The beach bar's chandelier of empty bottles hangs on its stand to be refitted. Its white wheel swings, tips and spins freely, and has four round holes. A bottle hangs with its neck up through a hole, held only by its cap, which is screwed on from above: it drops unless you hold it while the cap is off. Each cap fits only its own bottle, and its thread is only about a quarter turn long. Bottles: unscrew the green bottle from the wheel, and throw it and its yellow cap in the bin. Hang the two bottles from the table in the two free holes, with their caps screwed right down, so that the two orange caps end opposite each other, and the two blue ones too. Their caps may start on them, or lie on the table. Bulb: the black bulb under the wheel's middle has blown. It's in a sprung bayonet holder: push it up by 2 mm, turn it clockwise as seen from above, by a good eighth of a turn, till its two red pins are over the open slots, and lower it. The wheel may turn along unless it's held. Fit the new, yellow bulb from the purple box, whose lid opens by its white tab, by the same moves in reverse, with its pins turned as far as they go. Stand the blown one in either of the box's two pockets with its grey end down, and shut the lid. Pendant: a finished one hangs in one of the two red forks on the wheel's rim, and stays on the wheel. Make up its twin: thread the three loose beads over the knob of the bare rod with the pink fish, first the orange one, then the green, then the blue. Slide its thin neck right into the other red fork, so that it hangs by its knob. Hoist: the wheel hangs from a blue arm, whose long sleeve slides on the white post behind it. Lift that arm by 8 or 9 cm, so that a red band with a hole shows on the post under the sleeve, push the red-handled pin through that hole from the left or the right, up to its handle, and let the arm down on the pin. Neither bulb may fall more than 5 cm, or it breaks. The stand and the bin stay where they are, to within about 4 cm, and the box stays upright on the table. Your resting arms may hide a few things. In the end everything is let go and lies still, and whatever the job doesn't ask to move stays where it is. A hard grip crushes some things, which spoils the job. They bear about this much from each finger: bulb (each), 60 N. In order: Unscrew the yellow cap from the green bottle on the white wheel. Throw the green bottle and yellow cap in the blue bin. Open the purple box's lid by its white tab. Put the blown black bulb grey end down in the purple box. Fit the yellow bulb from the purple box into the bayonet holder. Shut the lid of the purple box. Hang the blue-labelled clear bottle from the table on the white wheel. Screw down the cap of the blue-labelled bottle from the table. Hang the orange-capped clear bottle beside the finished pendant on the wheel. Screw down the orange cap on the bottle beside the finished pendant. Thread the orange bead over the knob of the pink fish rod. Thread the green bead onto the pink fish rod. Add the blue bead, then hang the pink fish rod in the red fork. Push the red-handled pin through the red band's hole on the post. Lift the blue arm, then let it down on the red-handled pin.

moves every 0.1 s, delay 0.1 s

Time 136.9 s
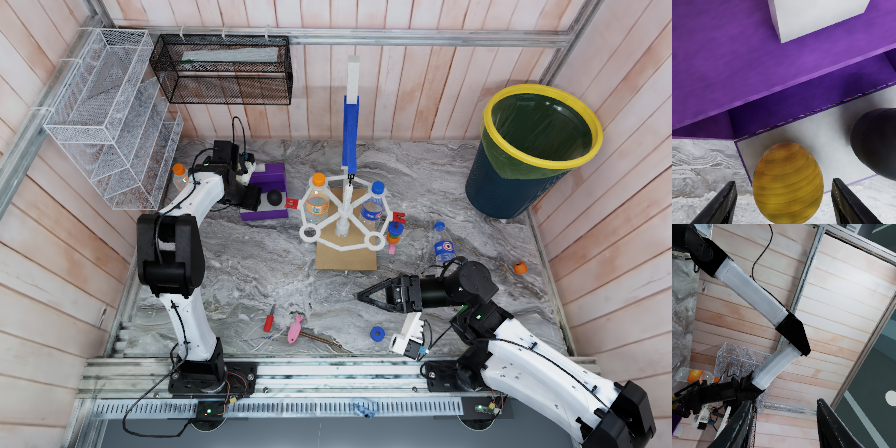C560 R511662307401492489511406468041 L438721396510592537597499477062

L506498507506502499500
L505500506505501499500
L505501505504501499500
L505501506504501499500
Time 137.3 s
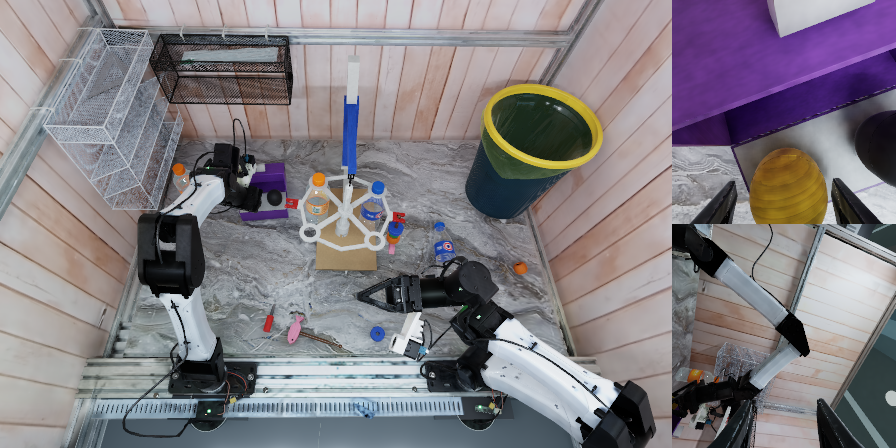C560 R511662307401492489511406468041 L438723397510592539597499477062

L505503505504501499500
L505503505503501499500
L505501504503501499500
L505499505503501499500
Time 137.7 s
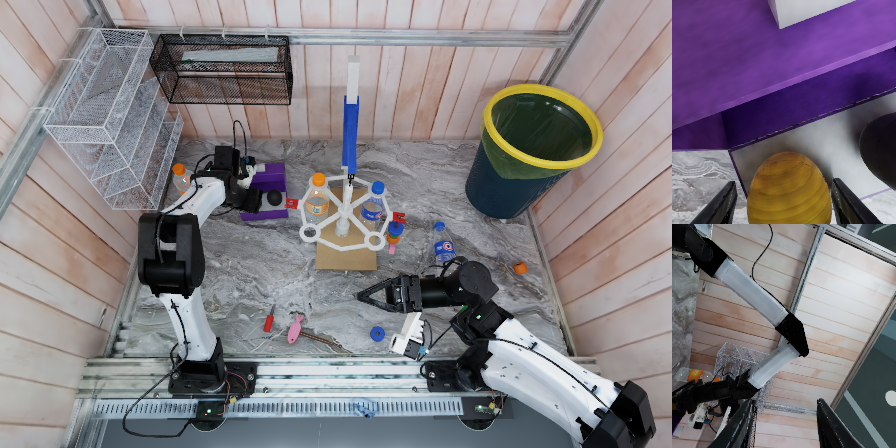C560 R511662307401492489511406468041 L438724397510591540597500477062

L505498504
L505498503
L505498503502501499494
L504498502502501499494
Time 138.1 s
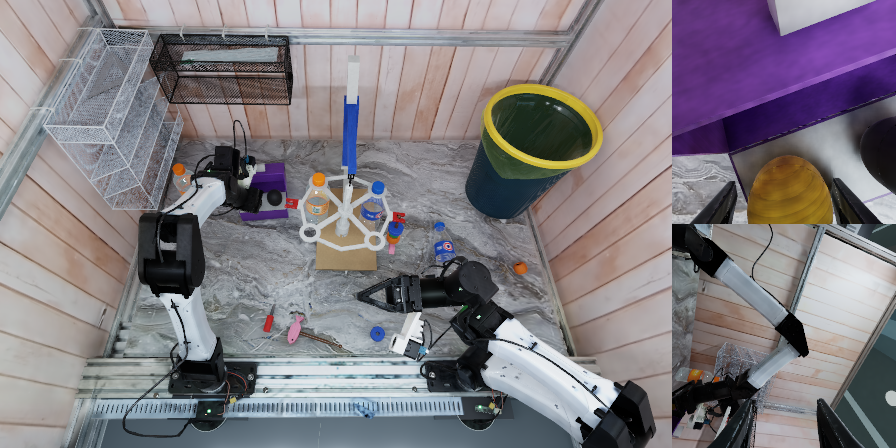C560 R511662307401492489511406468041 L438724397510591541597500477061

L504498502501501499488
L503499501501501499488
L502498501500501500488
L501498501500500500488
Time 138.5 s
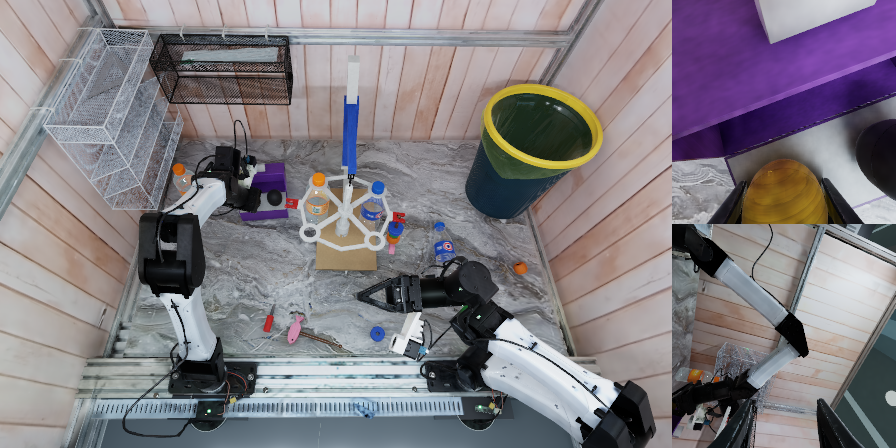C560 R511662307401492489511406468041 L438724398511590542597499476045

L500499500500500500488
L500499500500500500494
L500499500500500500494
L500499500500500500494
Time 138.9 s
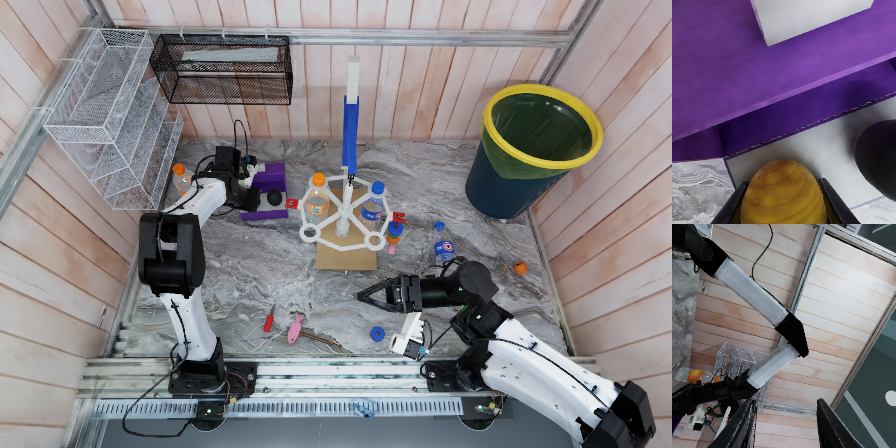C560 R511662307401492489511406468041 L439724398511590542597499476044

L500499500500500500504
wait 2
L500491500
L500483500
L500476500
L500469501
L500466501
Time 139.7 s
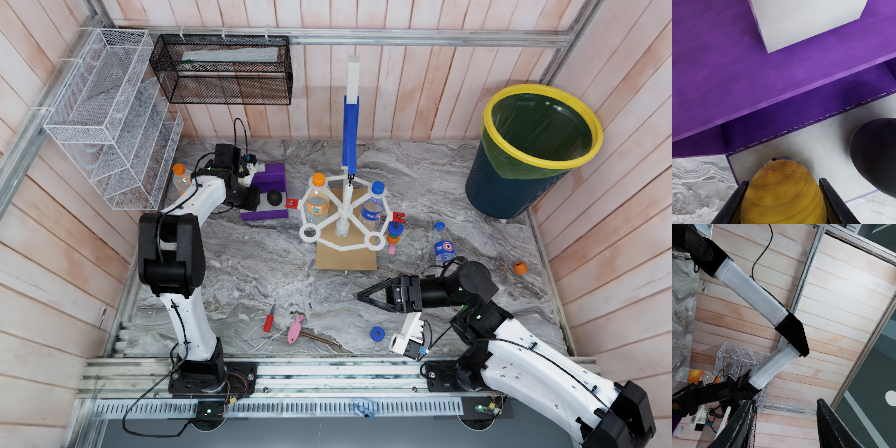C560 R511662307401492489511406468041 L439722398511591540597499476044

L500464499
L500462498
L499460498
L499466498
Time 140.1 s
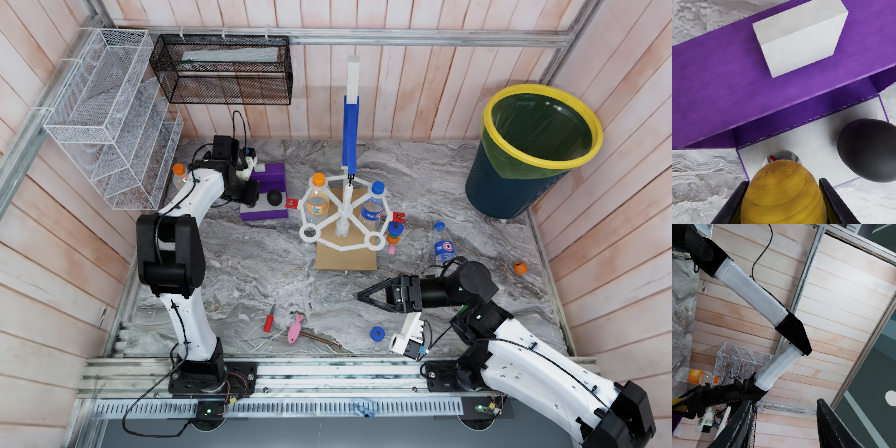C560 R511662307401492489511406468041 L439716398511591539597498476044

L499473498503500500500
L499481497
L499484499
L499483500503500500500
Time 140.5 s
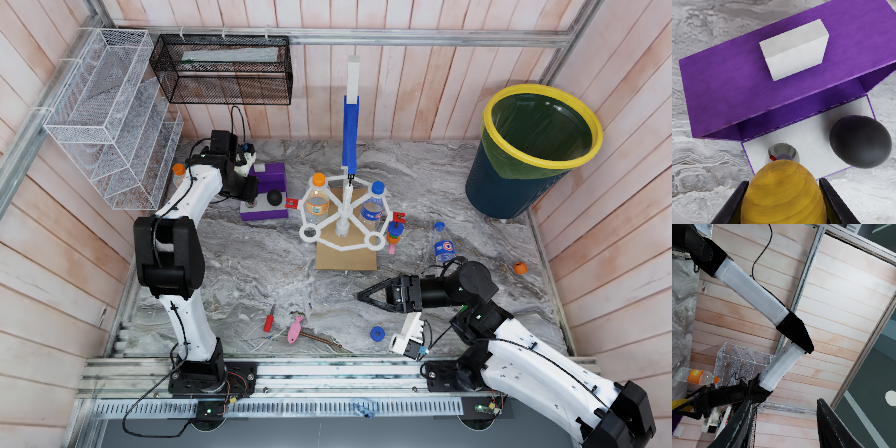C560 R511662307401492489511406468041 L439713398511591539597498476044

L499482501504500500500
L499483502504500500500
L499486502504500500500
L499493502
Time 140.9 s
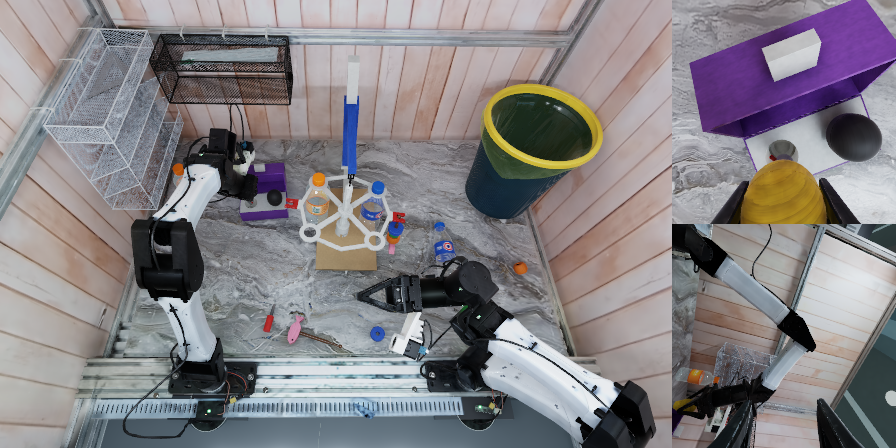C560 R511662307401492489511406468041 L439709398511591541597499476044

hold
L499504501
L499504501
L499504501
L500504500
L500503500
L500503500
L499503500
L500503500
L500503500
L500504500
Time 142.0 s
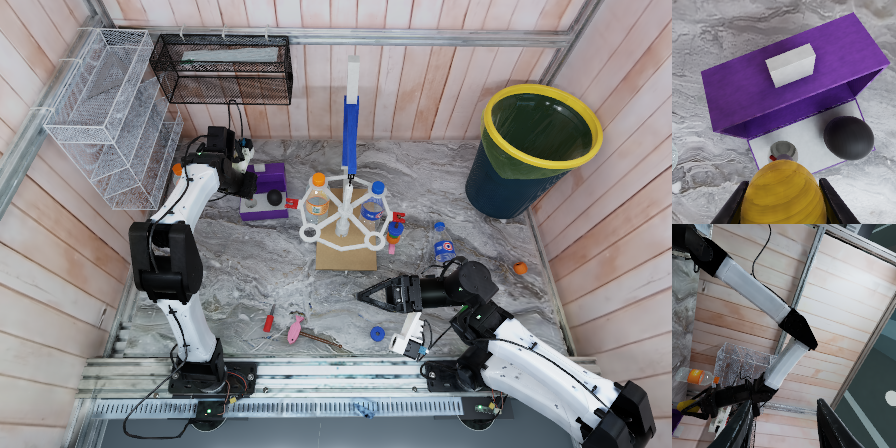C560 R511662307401492489511406468041 L439707398511590543597499476044

L500504500
L500504499
L500504499
L500504499
L500503499
L500503499
R499501500495501500500 L503499486497501497500
R499501501490502501500 L506494472496502493500
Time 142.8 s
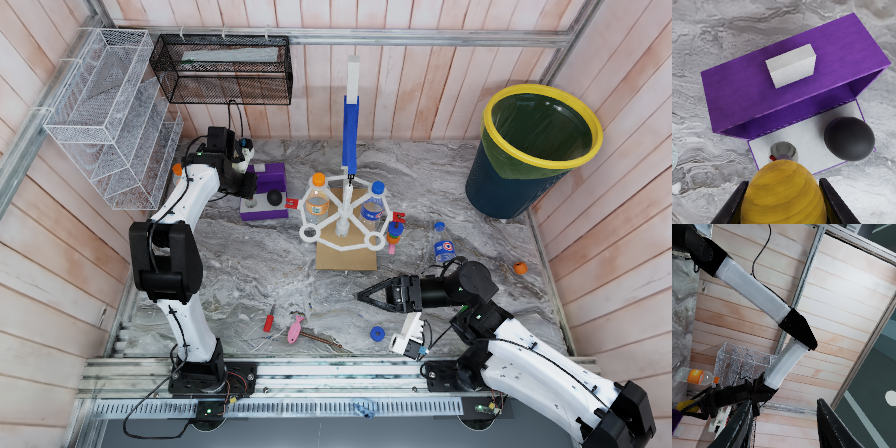C560 R511662307401492489511406468041 L439708398512590542597499476044

R498501502486504502500 L511487461496502490500
R497502501483504502500 L514475455498503487500
R497506502481505502500 L515467456500502486500
R497509504479505502500 L516469456500501485500
